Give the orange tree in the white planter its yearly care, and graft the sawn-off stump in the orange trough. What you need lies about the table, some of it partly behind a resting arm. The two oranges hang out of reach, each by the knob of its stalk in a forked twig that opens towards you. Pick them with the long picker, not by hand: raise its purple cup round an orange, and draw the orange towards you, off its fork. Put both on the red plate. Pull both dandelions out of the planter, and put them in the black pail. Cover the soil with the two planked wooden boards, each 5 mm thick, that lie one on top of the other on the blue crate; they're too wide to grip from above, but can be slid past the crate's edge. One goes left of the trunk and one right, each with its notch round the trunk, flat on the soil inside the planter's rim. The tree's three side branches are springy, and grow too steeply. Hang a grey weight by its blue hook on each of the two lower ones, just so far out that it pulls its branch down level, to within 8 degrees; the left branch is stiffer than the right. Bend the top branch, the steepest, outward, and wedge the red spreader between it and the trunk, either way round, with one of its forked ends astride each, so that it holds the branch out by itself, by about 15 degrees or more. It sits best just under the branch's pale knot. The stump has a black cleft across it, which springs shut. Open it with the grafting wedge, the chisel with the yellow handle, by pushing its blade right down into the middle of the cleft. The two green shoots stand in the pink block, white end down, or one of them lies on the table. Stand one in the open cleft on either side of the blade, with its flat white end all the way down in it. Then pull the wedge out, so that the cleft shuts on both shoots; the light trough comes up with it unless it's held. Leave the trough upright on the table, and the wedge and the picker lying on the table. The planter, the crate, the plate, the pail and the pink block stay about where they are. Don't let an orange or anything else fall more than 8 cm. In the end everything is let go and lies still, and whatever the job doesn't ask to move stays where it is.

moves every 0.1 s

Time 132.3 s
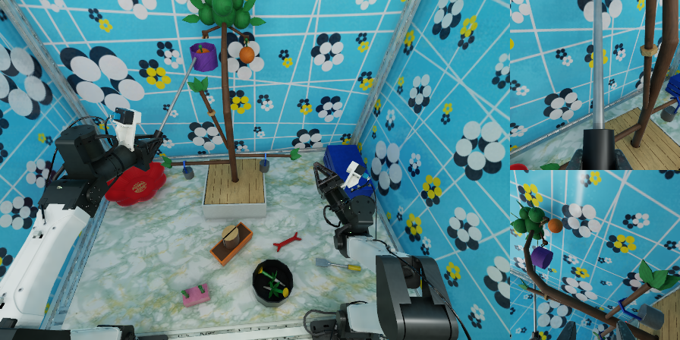C549 R542637373458476587521591535029 L431608374546523586588500452020

L501504500
L501504500
L501504500
L500503500
L500502501
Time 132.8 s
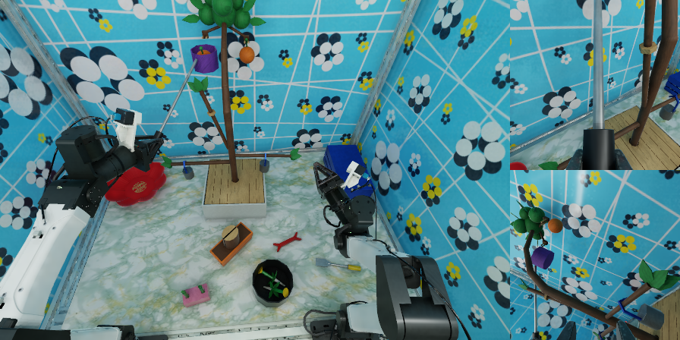C549 R542637373458476587521591535029 L431609374547524585588500452020

L500502501
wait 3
L488507493499494498490
L477512486497488496490
L468515477496484495490
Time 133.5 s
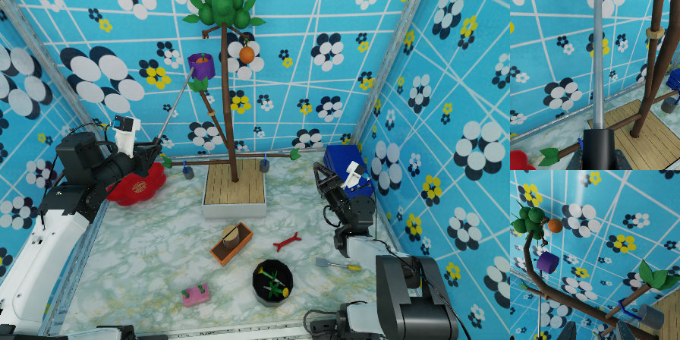C549 R542637373458476587521591535029 L428614371543527586590497456020

L465509473497482494490
L465508471497482494490
L474506480498487495490
L475511481496487495490
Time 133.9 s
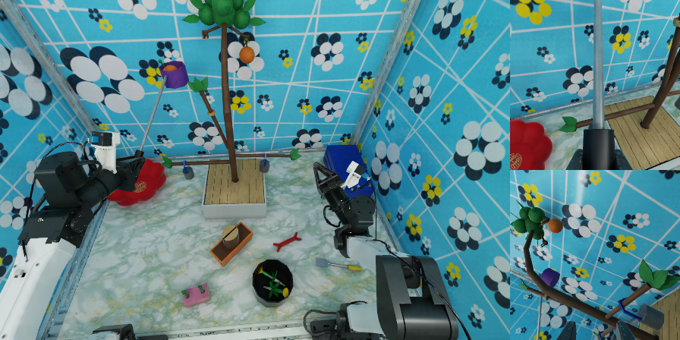C549 R542637373458476587521591535029 L419616362531527591595492470020

L474518481494487494490
L470524475492486494490
L476517481494488495490
L477518482494488494490
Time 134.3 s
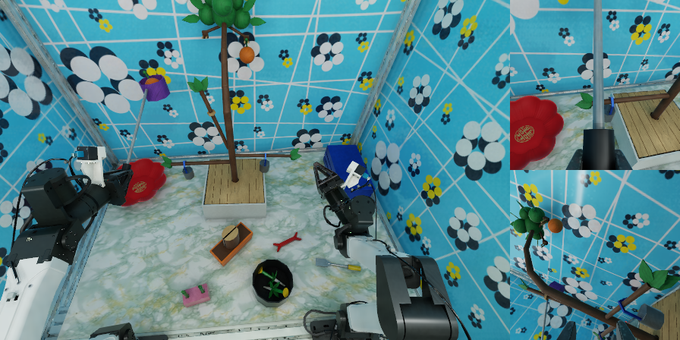C549 R542637373458476587521591535029 L411621355522531592597487481020

L477522483494489493490
L473529480493487492490
L474535481491488491490
L479538484491490490490
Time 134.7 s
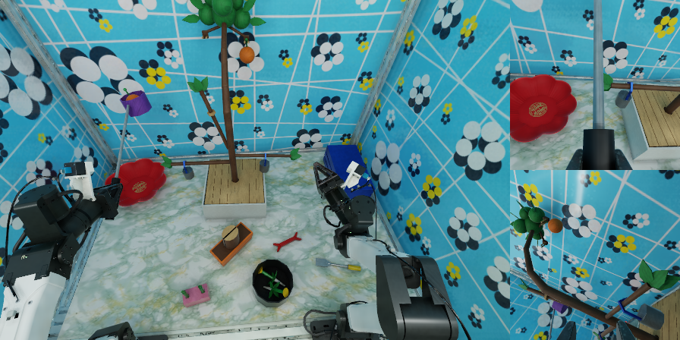C549 R542637373458476587521591535029 L402630349512537592598480495020

L482538488491492489490
L486541491490494488490
L489542493490495488490
L491543493490496488490
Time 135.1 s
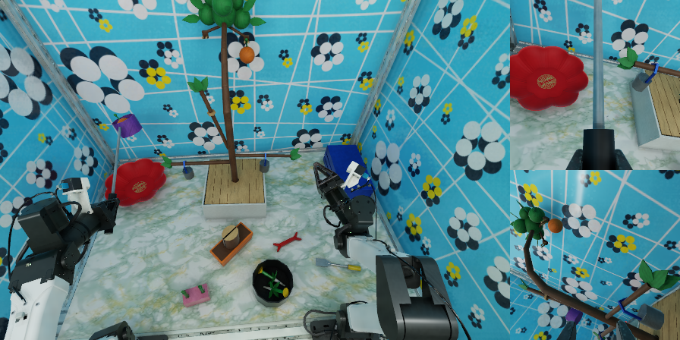C549 R542637373458476587521591535029 L396643346508545589595470506020

L495531496492498490490
L494530496492498489490
L494533497492498488490
L492542497490497486490
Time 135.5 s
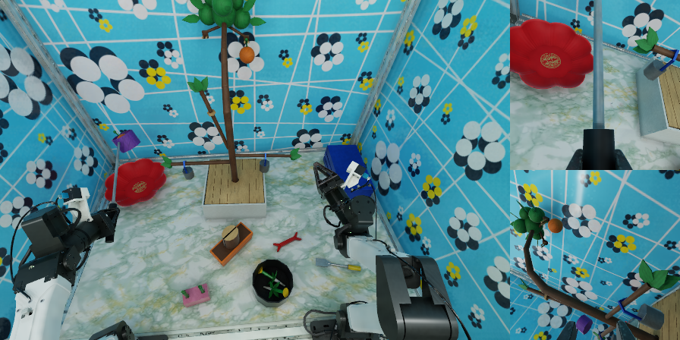C549 R542637373458476587521591535029 L393652343509552585592463513020

L493547497489497482490
L495544498489498478490
L498534499492499474490
L502526501494500472490
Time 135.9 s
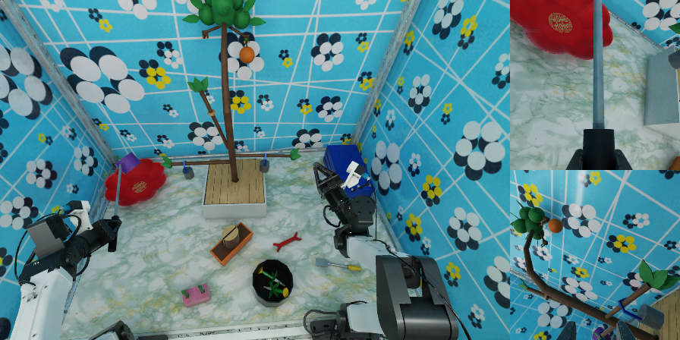C549 R542637373458476587521591535029 L389666342515560579582448524020

L506517502496501471490
L510511503497502470490
L510505504497502469490
L509501504498501468490
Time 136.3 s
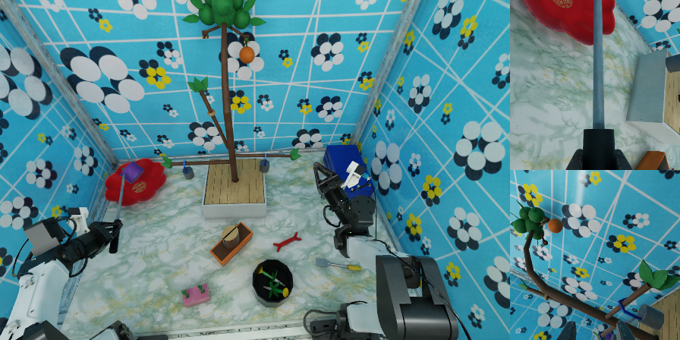C549 R542637373458476587521591535029 L389671342528558576565430530020

L508495505498500468490
L507489507498499469490
L506484508498498469490
L506483508497497468490
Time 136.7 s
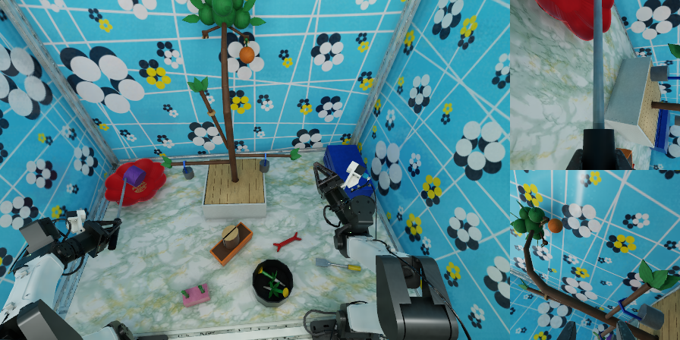C549 R542637373458476587521591535029 L388670344538552577544417535020

L505484507496496466490
L505484507496496466490
L504483508496495466490
L503480510497494467490
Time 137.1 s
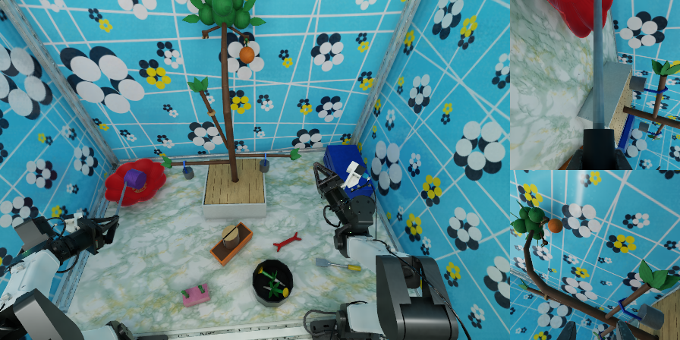C549 R542637373458476587521591535029 L387667346544545578517411542020

L502477512497494467490
L500476513497493467490
L500477513498493469490
L501478512498494471490
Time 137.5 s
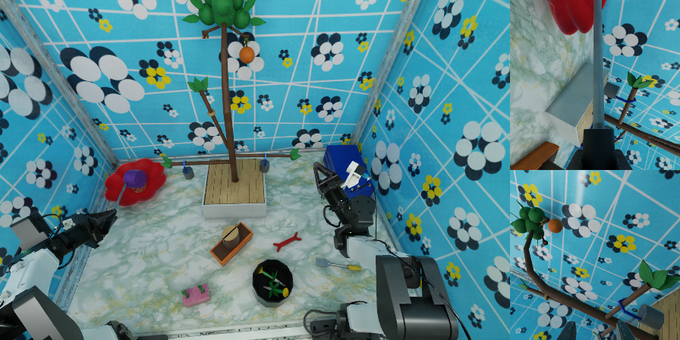C549 R542637373458476587521591535029 L385662349545536582490411544020

L504482509498496475490
L507488506497498478490
L509496503496500482490
L510501500496501485490
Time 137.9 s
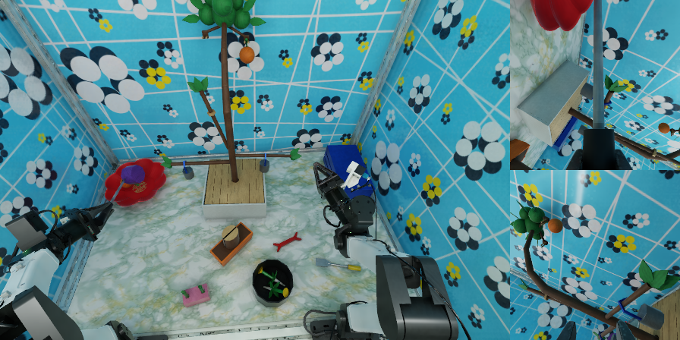C549 R542637373458476587521591535029 L383657352544529585475413542020

L510504498496502488490
L510506497496502490490
L510506497496503491490
L510507496496503492490
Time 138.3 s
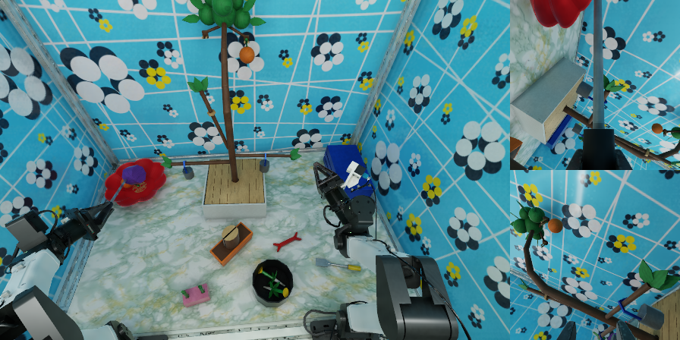C549 R542637373458476587521591535029 L384656352545527585471414543020

L510503495496503493490
L509500494495503494490
L507492495496503497490
L505482496497502499490
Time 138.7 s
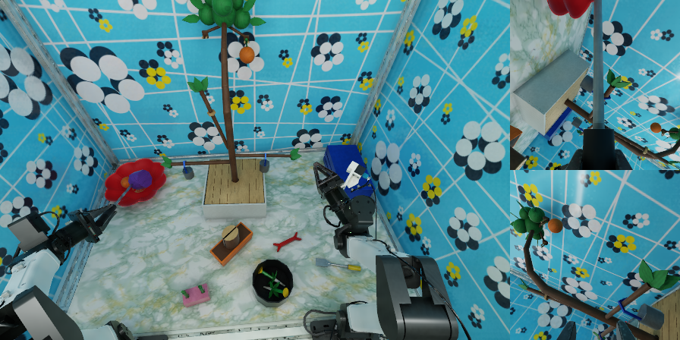C549 R542637373458476587521591535029 L386658351548529583467419548020

L501473499501502503490
L500470500503502505490
L500476500503502504490
L500483499502501503490
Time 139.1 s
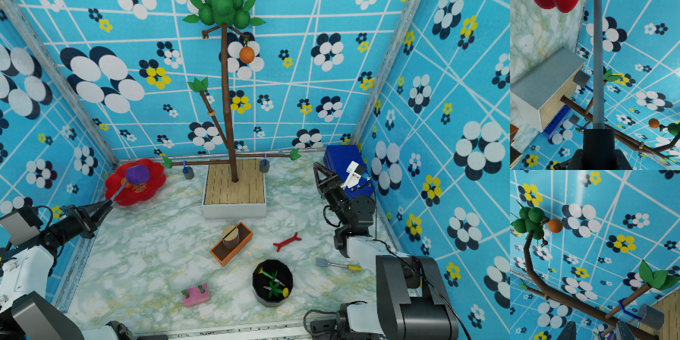C549 R542637373458476587521591535029 L386651351548528583469417546020

L500488499
L500489500
L500489500502501502490
L500489500502501503490
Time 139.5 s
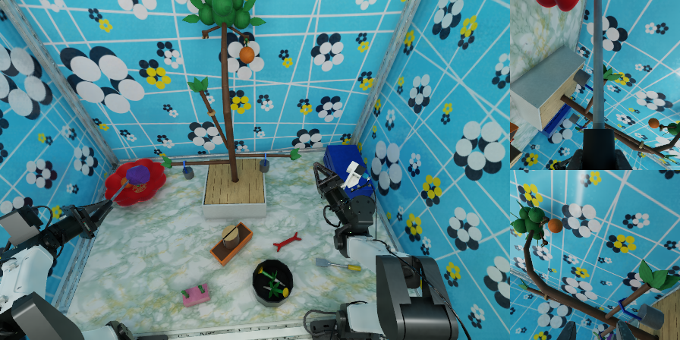C549 R542637373458476587521591535029 L386651351549529583469417547020

L499489500502501503490
L500489501502501503490
L500490501502501502490
L500495500
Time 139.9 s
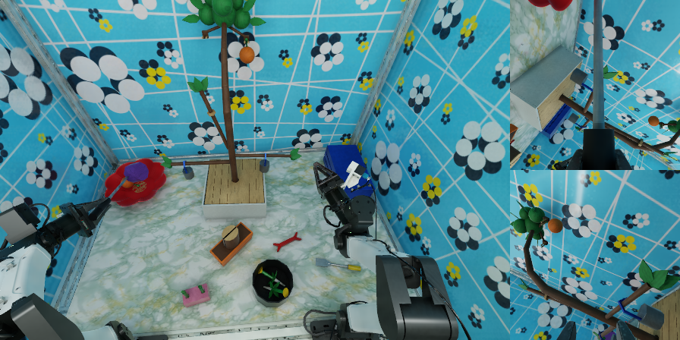C549 R542637373458476587521591535029 L386648351549528583471416546020

hold
hold
hold
hold
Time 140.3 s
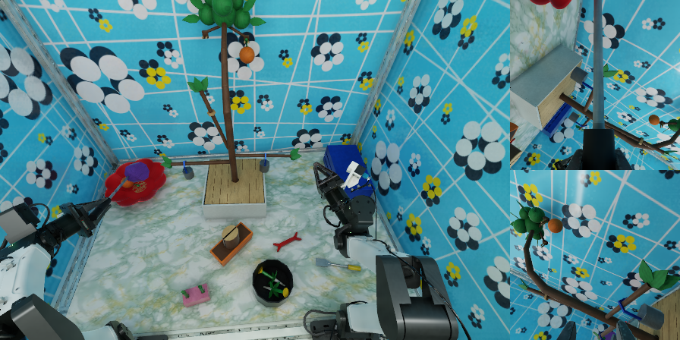C549 R542637373458476587521591535029 L386648351549528582471416546020

hold
L502497503504502506490
L504494506508504511490
L506490509513506517490
L508487511516507522490
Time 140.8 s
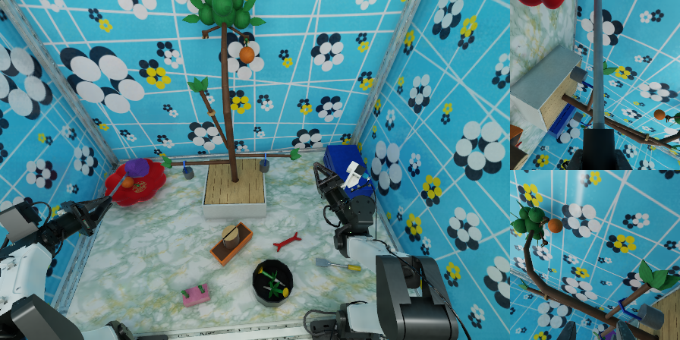C549 R542637373458476587521591535029 L388647352550527582480411542020

L508486512518508524490
L508486511519508526490
L507486511519507526490
L507485511520507526490
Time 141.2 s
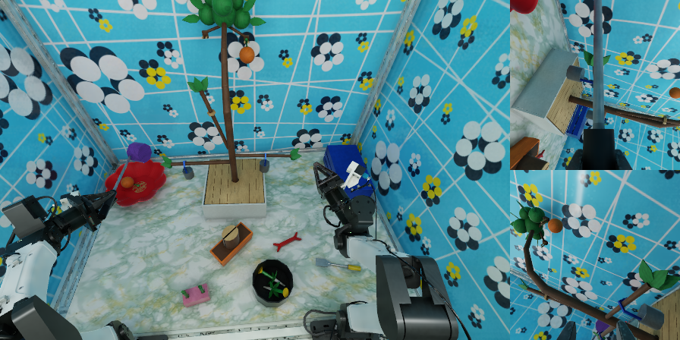C549 R542637373458476587521591535029 L392645354554524581502404528020

L507484512520506526490
L507484512520506526490
L507483513520506526490
L506483514520505526490
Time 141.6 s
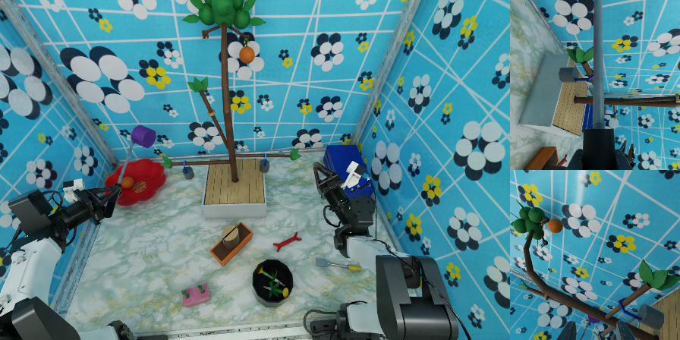C549 R542637373458476587521591535029 L396641357558521579523403510020

L505485515520505526490
L505487517520504526490
L505490519519504526490
L505492521519503526490
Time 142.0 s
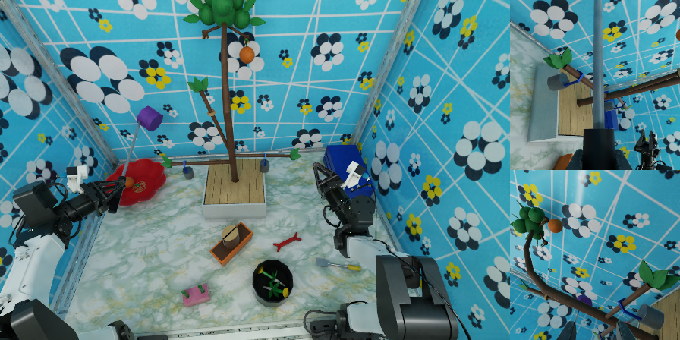C549 R542637373458476587521591535029 L401636359561519577542410489020

L506494523519502526490
L507495524519502525490
L508495527519502525490
L509494529519501525490
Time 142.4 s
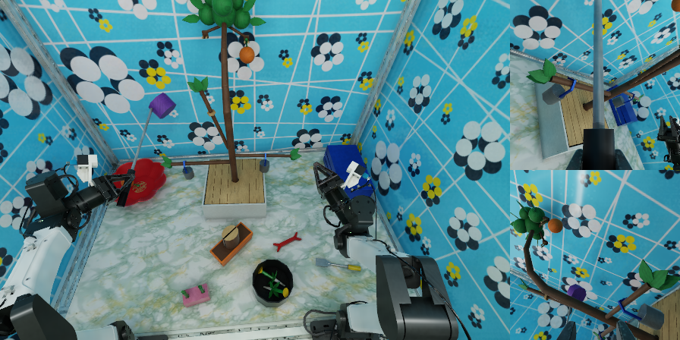C549 R542637373458476587521591535029 L407635364564519574557423470020

L511495532519501525490
L514495533520500525490
L517496537520500525490
L519497540520499525490
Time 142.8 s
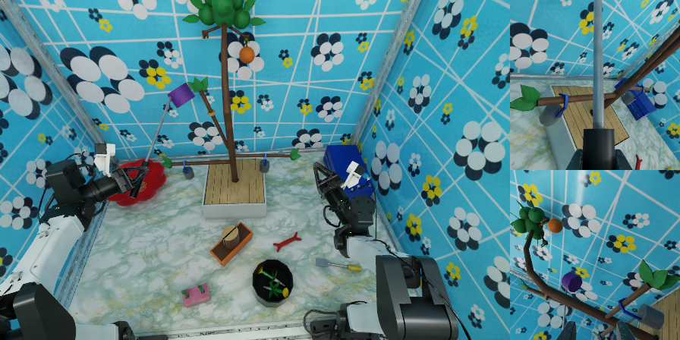C549 R542637373458476587521591535029 L417634371567520571567442453020

L520498542519499524490
L521499542519499523490
L513499535516497519490
L514499535516497519490
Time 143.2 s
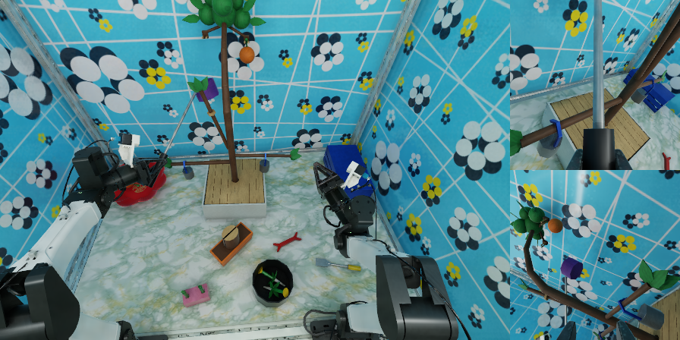C549 R542637373458476587521591535029 L427635379569522569571462441020

L516497537517498519490
L513497534516498517490
L518500534515499516490
L518501535514499516490
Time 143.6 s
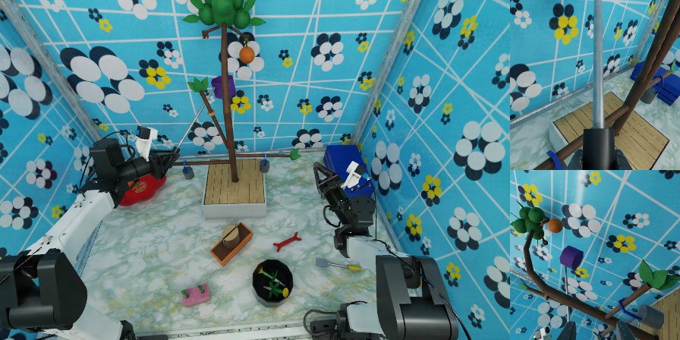C549 R542637373458476587521591535029 L436635386570524567571480433020

L514500533512497514490
L515499530510497512490
L512500526507497509490
L511499526506496507490
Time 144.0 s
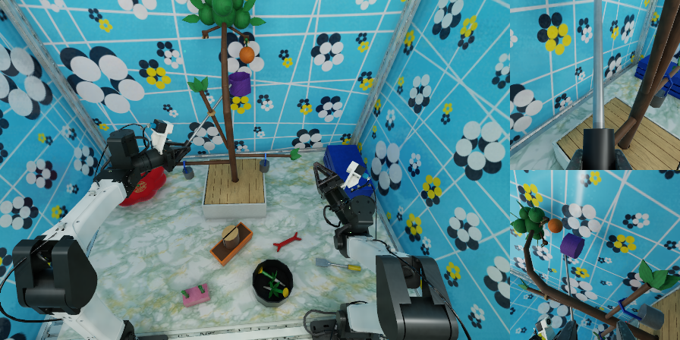C549 R542637373458476587521591535029 L443634392571524566569492428020

L509501524505496506490
L503503518503495505490
L503498518503495504490
L503492519504495503490
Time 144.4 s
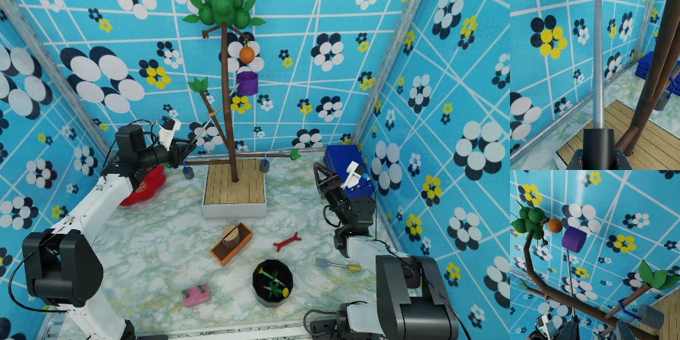C549 R542637373458476587521591535029 L447633395572526565568496427020

L503490519504495502490
L503492517504495501490
L499498514503494501490
L496502513502494501490
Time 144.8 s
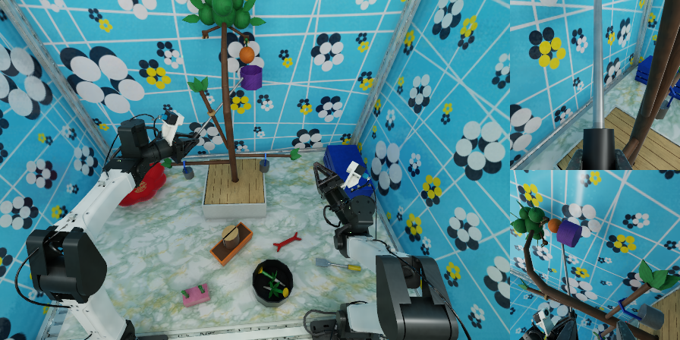C549 R542637373458476587521591535029 L450630397572524565567498426020

L495503513501493501490
L494503513501493501490
L494502512502494501490
L495501512502494501490
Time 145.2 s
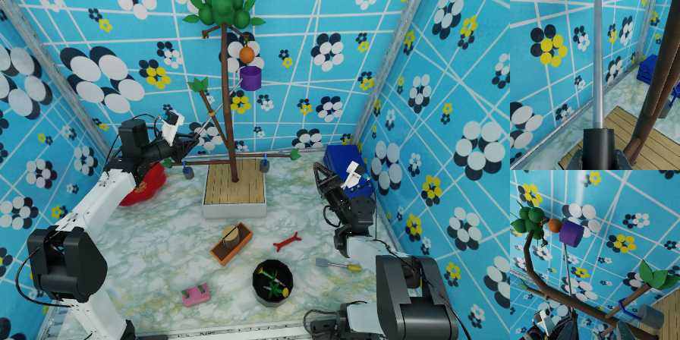C549 R542637373458476587521591535029 L449631398571525566568498427020

L496501511502495501490
L497498508503496500490
L498495505503498500490
L499493502503499499490
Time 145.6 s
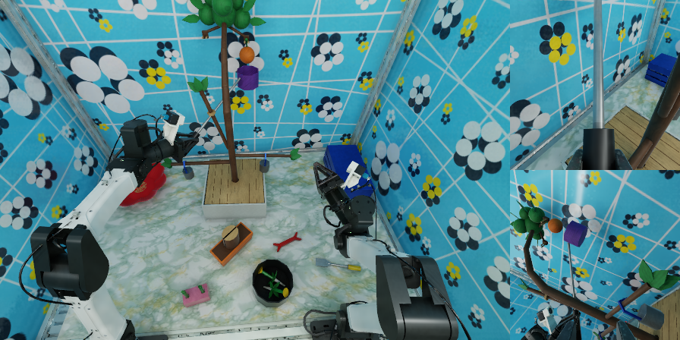C549 R542637373458476587521591535029 L448632400568525569571500430020

L500495500
L500497499
hold
hold
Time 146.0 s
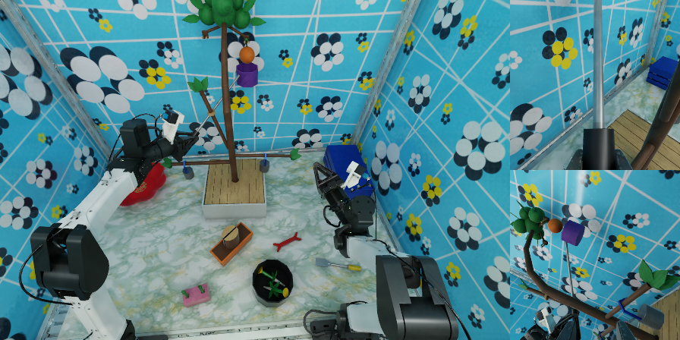C549 R542637373458476587521591535029 L448631400568524569571500430020

L500501498
L500501498
L500501498
L500501498
L500501498
L500501498
hold
hold
L501501498
hold
L501501498
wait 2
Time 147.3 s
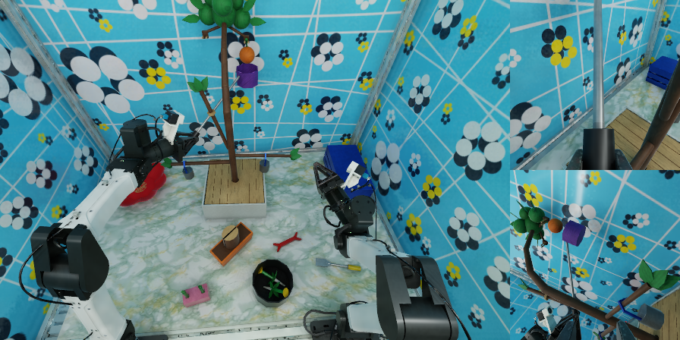C549 R542637373458476587521591535029 L448631400568524569571500430020

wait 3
L500497499
L500495499
L500491499
L500487499
L500482498499499500490
L500476498
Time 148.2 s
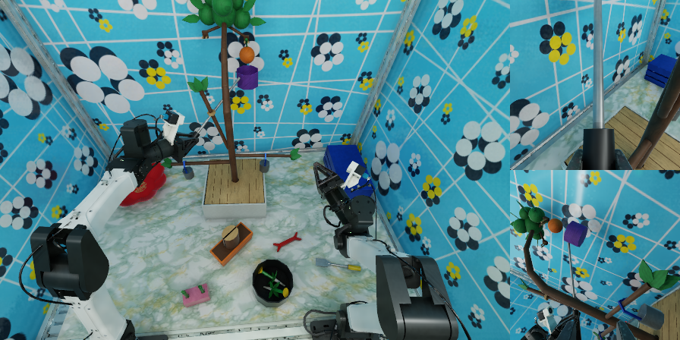C549 R542637373458476587521591535029 L448631400568526569571498430020

L500470499500500500490
L500469499
L500469499
L500473500500500500490
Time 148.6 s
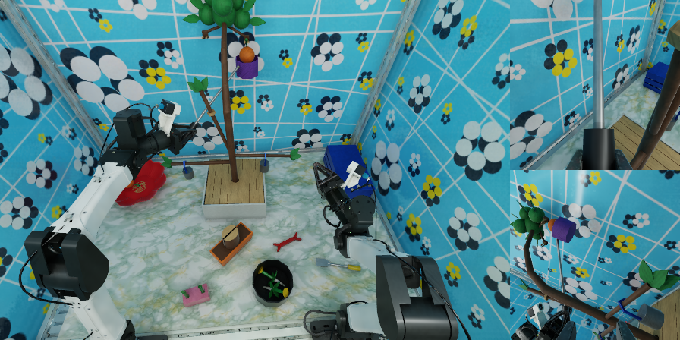C549 R542637373458476587521591535029 L448621399568524569571500430020

L500480501500500500490
L500484503
L500491504499499500490
L500495505
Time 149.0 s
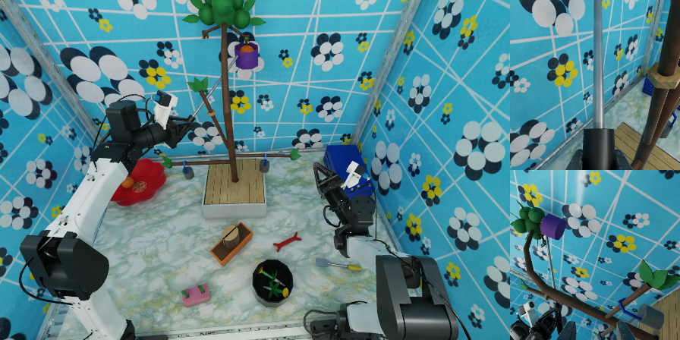C549 R542637373458476587521591535029 L448614398568522569571501430020

L500501507
L500501507
L500500508
L500501508
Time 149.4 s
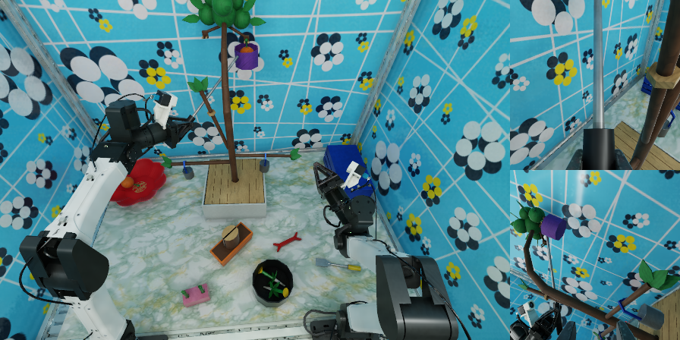C549 R542637373458476587521591535029 L448614398568523569571500430020

L500501508
L500501508
L498502504500503501490
L496503498500506501490
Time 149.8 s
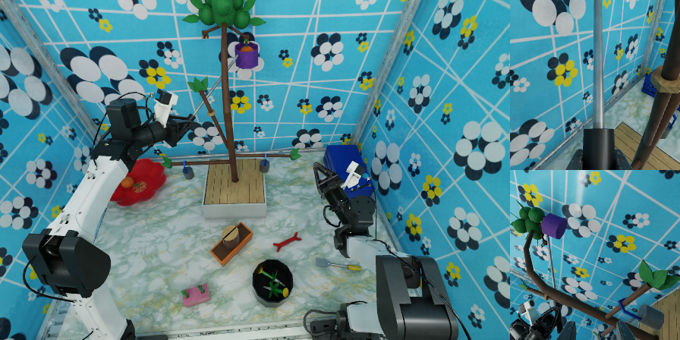C549 R542637373458476587521591535029 L449614399569523569571500429020

L493503489500510501490
L492502484500512501490
L491502487500509501490
L491501487500508501490
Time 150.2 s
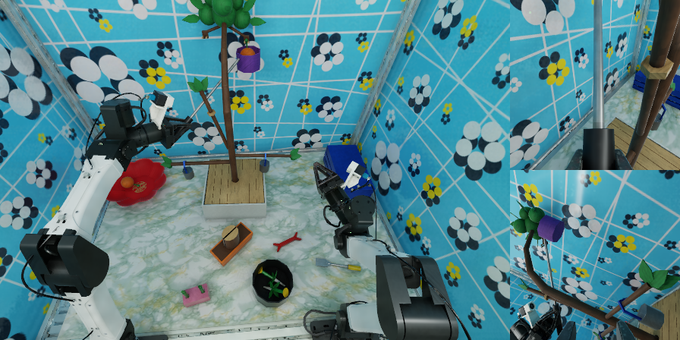C549 R542637373458476587521591535029 L446615397574523563565499424020

L493499487500508501490
L493498487500508501490
L493498489501506501490
L494499490501505501490
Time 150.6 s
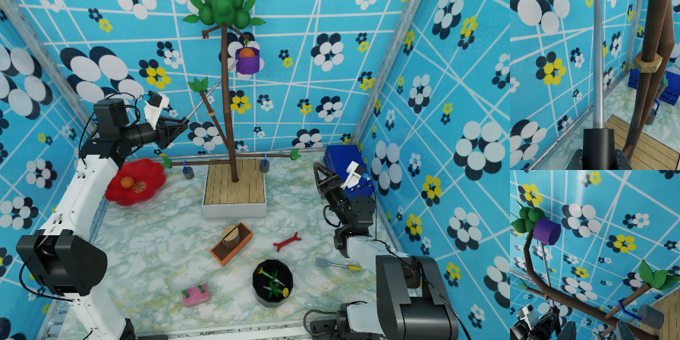C549 R542637373458476587521591535029 L444614395576523560562500421020

L494500490500505501490
L494499490500505501490
L493499491500504500490
L494498492500504500490
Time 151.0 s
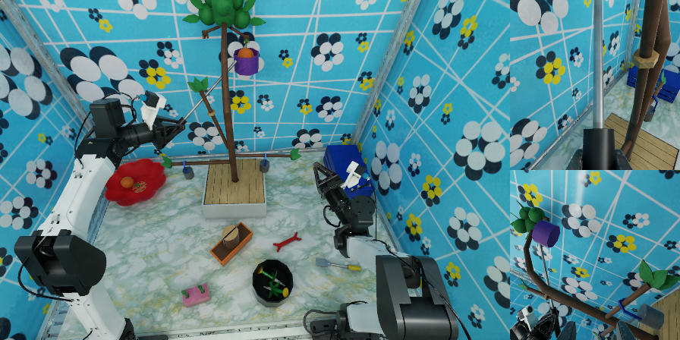C549 R542637373458476587521591535029 L442614394577523559561500421020

L497499493500504500490
L498499493500504500490
L499499494500503500490
L499500495
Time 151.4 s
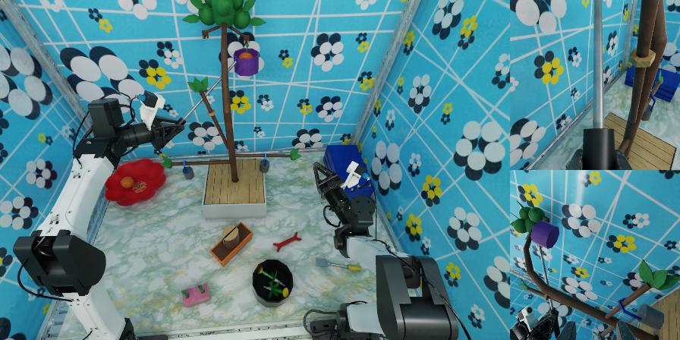C549 R542637373458476587521591535029 L442613394578523558560499420020

L498499496
L498499496
L498499497
L499498498
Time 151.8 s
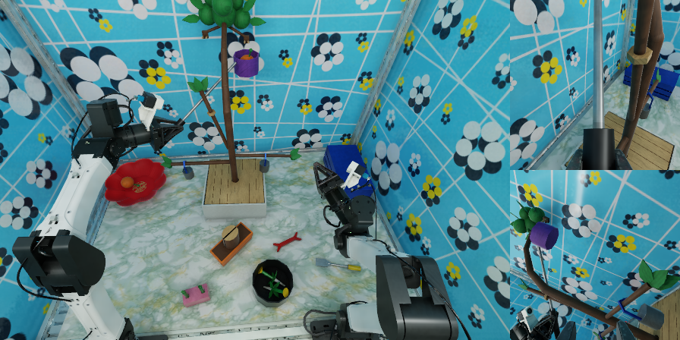C549 R542637373458476587521591535029 L441614393579523557559500419020

L500499498
L500499499
L500498499
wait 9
L502502504504497500490
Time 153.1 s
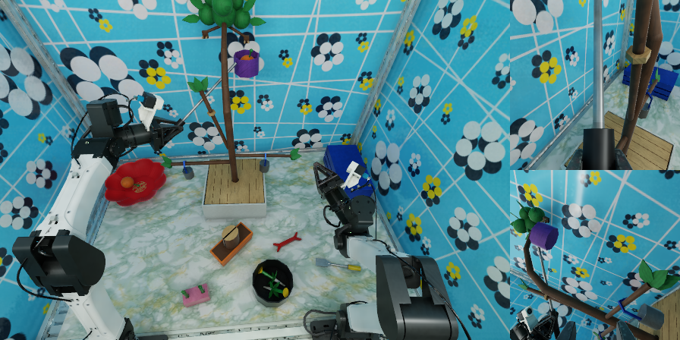C549 R542637373458476587521591535029 L441614393579523557558500419020

L505504508506494500490
L506520508504490500490
L506533507500487499490
L506529506499489499490
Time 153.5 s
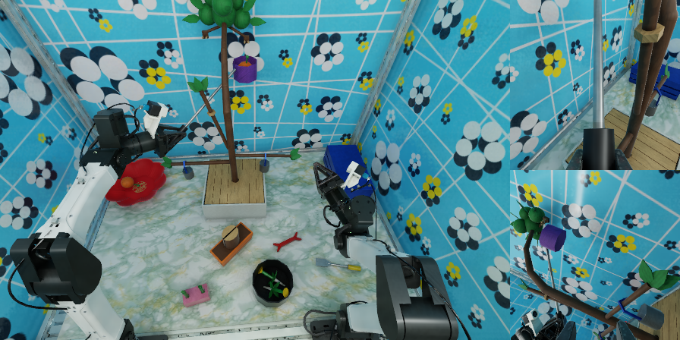C549 R542637373458476587521591535029 L443622393575524561563499423020

L495525500498488499490
L484521493497486500490
L485513491498488500490
L478509486497487500490
